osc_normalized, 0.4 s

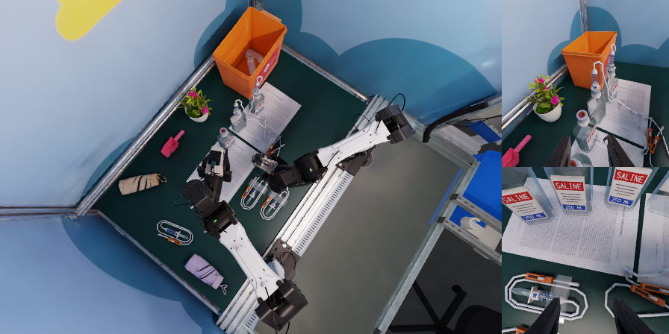R 256 29 118, 61 19 -77, 21 -97 -7, 47. L 394 89 278, 47 -84 -26, -88 -47 -8, 36. Camera 211 167 941, 11 -14 -98, -80 -60 0

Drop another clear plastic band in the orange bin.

[-0.157, 0.196, -0.075, -0.063, 0.237, -0.067, -0.03, -0.057, 0.229, 0.008, 0.248, 0.074, -0.036, 0.21]
